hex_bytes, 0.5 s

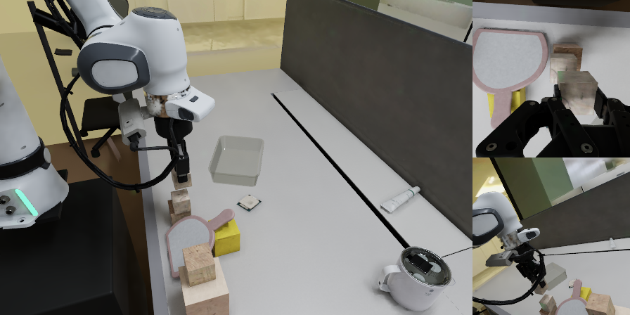R -124 455 548, 0 100 0, -32 0 95, 40. Camera 607, 1 60 80, 100 -1 0

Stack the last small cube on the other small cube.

80A7DA8B97F880581FFDF
